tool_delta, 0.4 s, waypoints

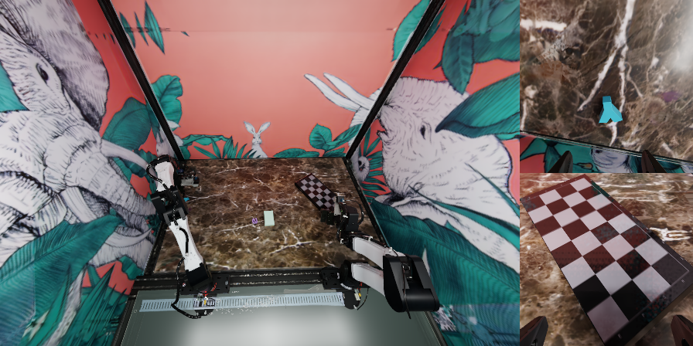R 386 834 431, 4 58 81, 100 -2 -3, 96. L -424 836 534, 1 100 -2, 32 -2 -95, 56. Camera 906, 1 77 63, 100 -1 0

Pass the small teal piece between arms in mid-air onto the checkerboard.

R500500500 L501505552500500500499
